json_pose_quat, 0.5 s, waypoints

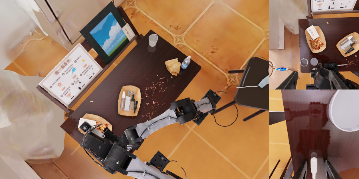R 180 178 15, 1 4 -100, 100 9 2, 36. L 269 270 302, 46 -1 -89, -1 -100 0, 59. Camera 128 215 1230, 18 -20 -96, -75 -67 0
{"right": {"position": [0.180, 0.178, 0.015], "rotation": [0.008, -0.675, -0.737, -0.018], "gripper": 0.036}, "left": {"position": [0.269, 0.270, 0.302], "rotation": [0.003, 0.972, -0.007, 0.235], "gripper": 0.059}}

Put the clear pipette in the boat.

{"right": {"position": [0.179, 0.176, 0.014], "rotation": [0.005, -0.676, -0.737, -0.011], "gripper": 0.032}, "left": {"rotation": [0.003, 0.972, -0.007, 0.236], "gripper": 0.060}}
